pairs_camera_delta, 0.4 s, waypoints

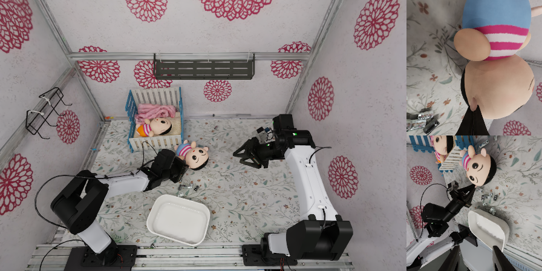R 135 78 723, -70 24 67, 64 62 45, 40. L -79 146 922, 53 -3 85, 39 -88 -27, 2. Camera 889, -2 -64 -77

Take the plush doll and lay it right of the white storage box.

R: position x=+0 y=+1 z=+0 rotation rx=+0.3 ry=+0.4 rz=-0.2 grip=-1 | L: position x=+19 y=-15 z=-39 rotation rx=+6.3 ry=+20.7 rz=+12.6 grip=-2
